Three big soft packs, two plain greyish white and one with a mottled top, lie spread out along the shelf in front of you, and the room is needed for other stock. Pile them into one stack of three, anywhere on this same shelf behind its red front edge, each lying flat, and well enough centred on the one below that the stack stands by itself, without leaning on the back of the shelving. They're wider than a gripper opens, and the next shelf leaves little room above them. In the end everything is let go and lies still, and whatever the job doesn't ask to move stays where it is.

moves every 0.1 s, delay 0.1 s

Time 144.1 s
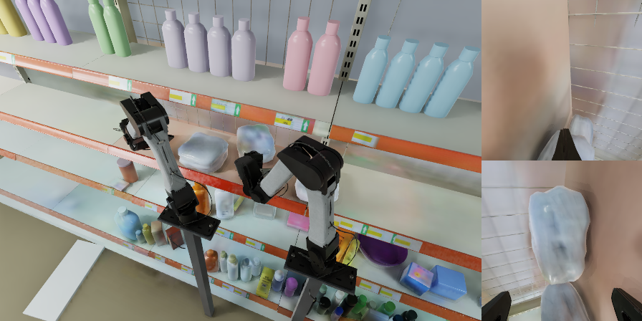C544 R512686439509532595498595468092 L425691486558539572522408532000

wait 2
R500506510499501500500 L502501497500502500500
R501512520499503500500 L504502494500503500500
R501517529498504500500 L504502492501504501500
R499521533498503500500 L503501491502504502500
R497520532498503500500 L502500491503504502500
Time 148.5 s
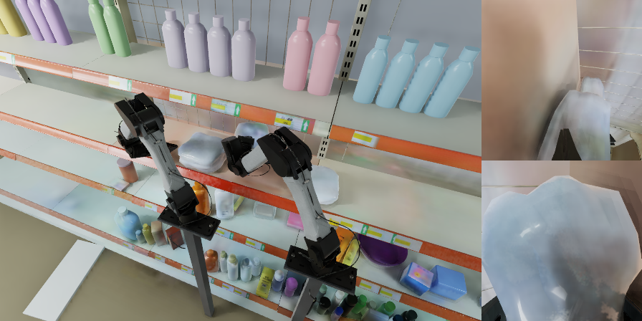C544 R508692469528533590490594469092 L431694472572538559528407525000

R503508501
R503508500
R503508500
R503508500
R501504498499500499467
R500501497499500499467
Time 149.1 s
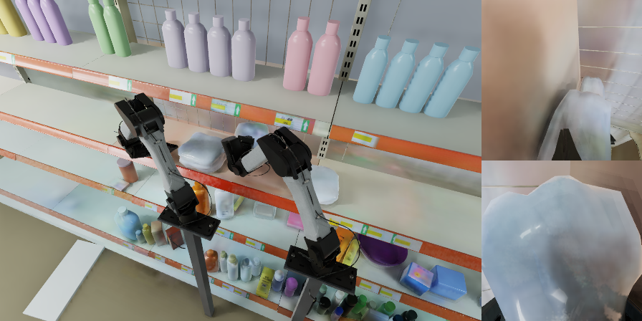C544 R508693469529533590490594469089 L432694472572538559528407525000

R500499497499500499475
R500499497499500499476
R501490492500499499476
R503482487501498498476
R504474482501496498490
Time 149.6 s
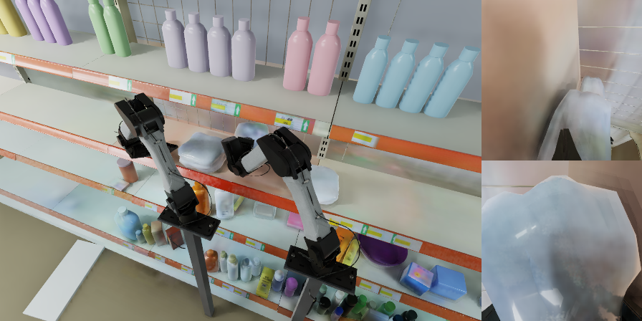C544 R508693469528533590490594468084 L432694472572538559528407525000

R505466478501495498490
R503457476502494499490
R501450474504492499490
R500441471506491501490
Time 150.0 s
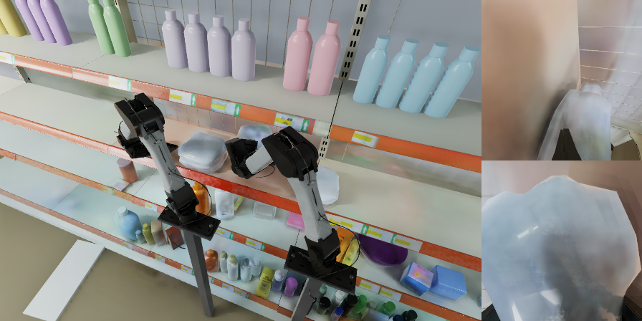C544 R512691463527536589493593465084 L432694472572538559528407525000

R498435469507490502490
R495442479508492503490
R495444477508492502490
R496448471506490501490
